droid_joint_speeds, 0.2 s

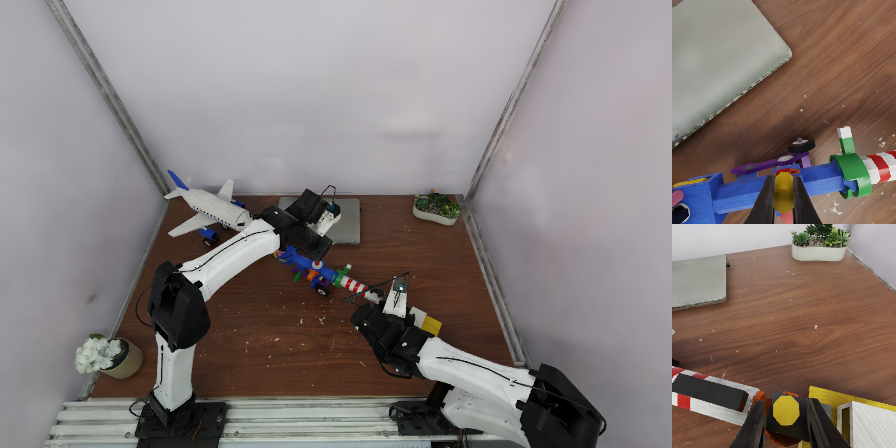R joints 50 61 26 -20 51 49, 248 -210 117, 84 -22 -50, -26 -97 -1, 31. L joints -40 117 107 -51 0 1, 392 -22 165, 38 -32 -87, -65 -76 0, 14. Camera -120 -53 896, 63 -1 -78, -1 -100 1

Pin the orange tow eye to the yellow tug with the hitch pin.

[0.24, -0.04, 0.15, -0.67, 0.17, 0.51, 0.67, 0.00, 0.00, 0.00, 0.00, 0.00, 0.00, 0.86]
